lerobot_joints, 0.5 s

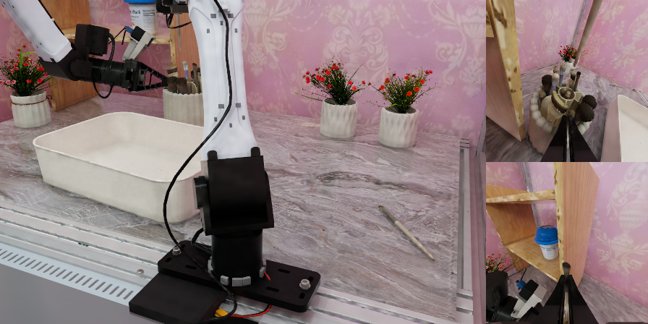R joints 37 111 89 21 1 0, 490 65 323, 80 60 -5, 60 -80 1, 6. L joints -8 119 61 42 55 -4, 468 96 132, 42 -89 -16, -84 -45 30, 4. Camera -438 -509 378, 84 38 -39, 41 -91 0
{"right_j1.pos": 37.5, "right_j2.pos": 111.4, "right_j3.pos": 89.4, "right_j4.pos": 20.9, "right_j5.pos": 0.5, "right_j6.pos": -0.4, "right_grip.pos": 6, "left_j1.pos": -8.3, "left_j2.pos": 119.3, "left_j3.pos": 61.3, "left_j4.pos": 41.9, "left_j5.pos": 55.1, "left_j6.pos": -3.9, "left_grip.pos": 4}

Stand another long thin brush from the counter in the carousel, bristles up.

{"right_j1.pos": 37.5, "right_j2.pos": 115.6, "right_j3.pos": 83.6, "right_j4.pos": 32.0, "right_j5.pos": 1.6, "right_j6.pos": 0.3, "right_grip.pos": 0, "left_j1.pos": -8.4, "left_j2.pos": 120.2, "left_j3.pos": 61.0, "left_j4.pos": 40.4, "left_j5.pos": 55.0, "left_j6.pos": -4.1, "left_grip.pos": 5}
